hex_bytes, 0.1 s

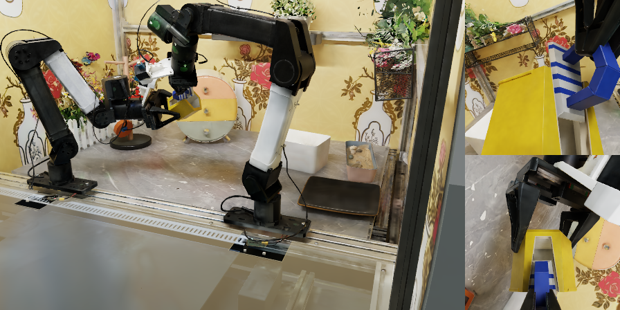R -139 233 1148, -17 75 64, -17 -66 73, 11. L -152 302 1209, 98 -8 -20, -17 33 -93, 68. Camera 528, 0 34 94, 100 0 0

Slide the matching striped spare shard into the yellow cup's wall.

800800800800800800FF280D8058007F980B80C63C
